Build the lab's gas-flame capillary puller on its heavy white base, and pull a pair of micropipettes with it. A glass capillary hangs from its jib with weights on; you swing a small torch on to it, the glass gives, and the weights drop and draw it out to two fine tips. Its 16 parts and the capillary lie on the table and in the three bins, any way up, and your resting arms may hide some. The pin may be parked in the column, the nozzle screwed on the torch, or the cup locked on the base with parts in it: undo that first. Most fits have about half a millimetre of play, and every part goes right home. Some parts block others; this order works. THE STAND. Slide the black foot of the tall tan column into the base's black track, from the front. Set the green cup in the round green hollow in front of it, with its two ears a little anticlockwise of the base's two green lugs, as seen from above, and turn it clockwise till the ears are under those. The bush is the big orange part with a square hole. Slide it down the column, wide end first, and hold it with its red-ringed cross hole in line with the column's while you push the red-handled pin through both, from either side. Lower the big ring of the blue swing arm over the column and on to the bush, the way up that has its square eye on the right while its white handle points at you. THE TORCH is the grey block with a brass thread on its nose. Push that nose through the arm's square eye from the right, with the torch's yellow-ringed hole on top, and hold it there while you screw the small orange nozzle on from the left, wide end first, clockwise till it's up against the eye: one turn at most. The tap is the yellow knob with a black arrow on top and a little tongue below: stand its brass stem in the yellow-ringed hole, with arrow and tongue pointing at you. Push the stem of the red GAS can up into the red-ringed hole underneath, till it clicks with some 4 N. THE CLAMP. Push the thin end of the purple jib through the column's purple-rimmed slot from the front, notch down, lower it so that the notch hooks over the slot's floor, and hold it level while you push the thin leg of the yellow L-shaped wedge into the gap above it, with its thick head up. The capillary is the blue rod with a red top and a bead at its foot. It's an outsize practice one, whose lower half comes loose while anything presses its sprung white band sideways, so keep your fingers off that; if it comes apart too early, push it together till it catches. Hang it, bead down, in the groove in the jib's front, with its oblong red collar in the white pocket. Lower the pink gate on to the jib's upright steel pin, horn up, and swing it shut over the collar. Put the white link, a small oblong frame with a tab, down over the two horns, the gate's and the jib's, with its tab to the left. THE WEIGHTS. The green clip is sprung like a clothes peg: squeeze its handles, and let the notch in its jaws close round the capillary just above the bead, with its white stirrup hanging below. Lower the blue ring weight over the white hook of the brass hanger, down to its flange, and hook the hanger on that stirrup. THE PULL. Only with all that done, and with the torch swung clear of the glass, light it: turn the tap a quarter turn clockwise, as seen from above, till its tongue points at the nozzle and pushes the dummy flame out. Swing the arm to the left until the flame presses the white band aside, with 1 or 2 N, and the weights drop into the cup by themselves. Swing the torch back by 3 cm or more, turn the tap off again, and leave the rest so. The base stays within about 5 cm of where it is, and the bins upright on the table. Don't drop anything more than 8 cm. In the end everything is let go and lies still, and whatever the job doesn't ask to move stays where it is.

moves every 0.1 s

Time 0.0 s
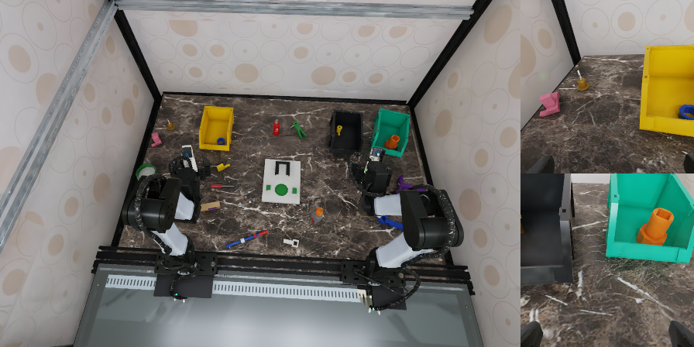C562 R596732375529549582596487473094 L432721381481522596598512517095

R499492491492499500500 L501500495492500500500
R497483481484499501500 L501500490483501501500
R496461481484498502500 L502482490484501500500
R496447484486498503500 L502471493485501499500
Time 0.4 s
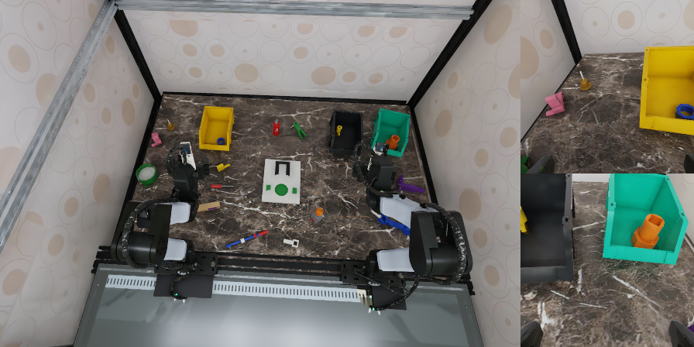C562 R596721373529554579596486475094 L432714380481527594598513516095

R495451480482497505500 L503477490481502498500
R494458475478496506500 L503484487477503497500
R493457473477495507500 L504484483473504496500
R494454472478495507500 L504480481472504496500
